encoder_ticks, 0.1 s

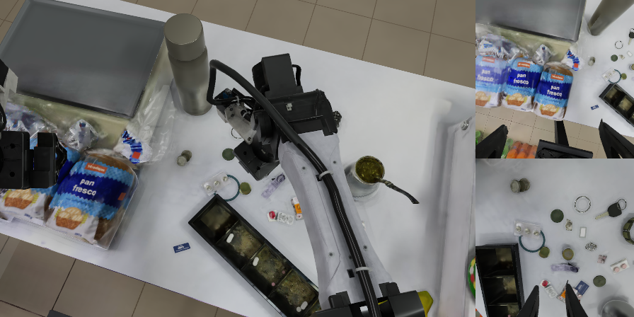R joints 28 127 120 -70 -9 -32, 410 43 138, 12 25 -96, 88 -48 -2, 24. L joints 28 79 98 -85 7 12, 254 323 309, 42 9 -90, 25 -97 2, 92. Camera 153 -4 782, 35 11 -93, 30 -96 0
2370,3489,3408,1248,1948,1690,24,2364,2942,3163,1077,2127,2184,92

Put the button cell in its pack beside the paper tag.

done
